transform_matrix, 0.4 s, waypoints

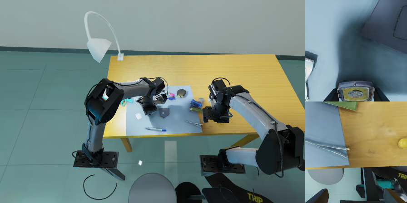R 189 -254 104, -1 1 -100, 1 -100 -1, 69. L 277 70 15, 0 1 -100, -89 -46 0, 46. Camera -160 31 873, 50 1 -86, 4 -100 1
right matrix: 1.000 0.008 -0.008 0.189 0.008 -1.000 0.007 -0.254 -0.008 -0.007 -1.000 0.104; gripper: 0.069
left matrix: 0.464 -0.886 0.000 0.277 -0.886 -0.464 0.006 0.070 -0.005 -0.003 -1.000 0.015; gripper: 0.046

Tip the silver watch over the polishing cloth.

right matrix: 1.000 0.009 -0.009 0.189 0.009 -1.000 0.006 -0.254 -0.009 -0.006 -1.000 0.104; gripper: 0.070
left matrix: 0.461 -0.887 -0.012 0.275 -0.887 -0.461 0.013 0.070 -0.017 0.004 -1.000 0.015; gripper: 0.041
